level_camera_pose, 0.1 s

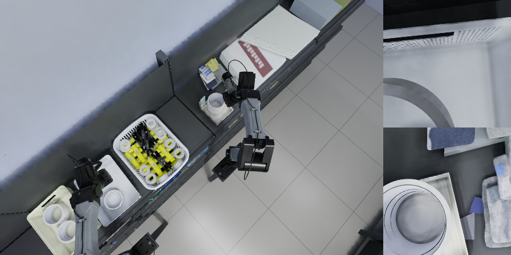R 180 948 463, -24 87 44, 88 0 48, 35. L -393 967 78, -23 92 33, 81 -1 59, 10. Camera 1083, 0 95 30, 100 0 0
R545737366476587544588500548035 L402742270477592533581499559010

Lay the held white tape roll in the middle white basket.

R542747370477588541589502546036 L401757271479593529581500558000
